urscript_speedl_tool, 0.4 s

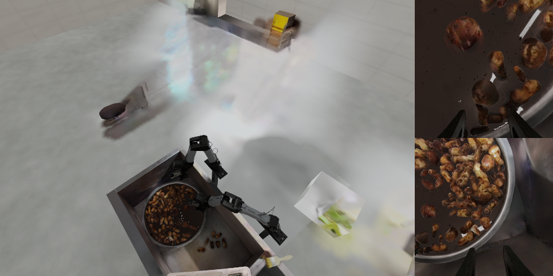R -231 1519 707, -37 91 -18, -44 0 90, 34. L -74 1677 525, -36 91 19, 13 -16 98, 50. Camera 1447, 0 80 60, 100 0 0

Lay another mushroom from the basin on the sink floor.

speedl(in_tool([0.000, 0.000, 0.000, 0.00, 0.00, 0.00]), a=5) # right
rq_move(163) # right
speedl(in_tool([-0.002, 0.001, 0.066, 0.00, 0.00, 0.00]), a=5) # left
rq_move(114) # left
